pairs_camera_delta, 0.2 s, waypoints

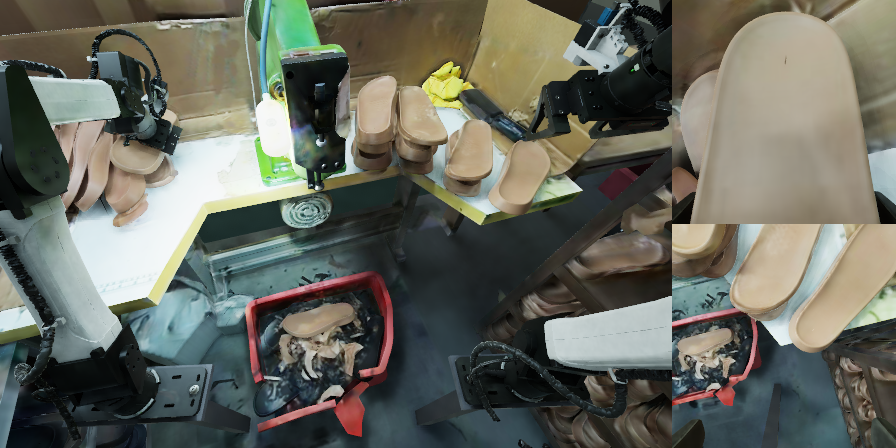R 338 -136 432, -3 22 97, 100 -4 4, 94. L -455 -215 719, -37 -3 93, 89 30 36, 93. Camera 483, 1 -62 -79

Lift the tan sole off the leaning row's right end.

R: position x=+0 y=+0 z=+0 | L: position x=+9 y=-15 z=-4 rotation rx=+3.6 ry=+1.2 rz=-0.2 grip=-3
